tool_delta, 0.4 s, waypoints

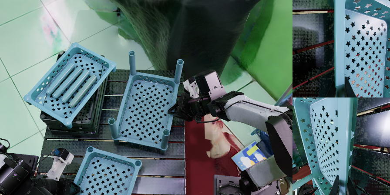R 92 922 436, -70 70 16, 69 71 -15, 11. L -210 935 182, 53 83 16, 84 -49 -24, 12. Camera 988, 0 88 47, 100 0 0

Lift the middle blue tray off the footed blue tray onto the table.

R488527504489496506489 L502478520506505502488
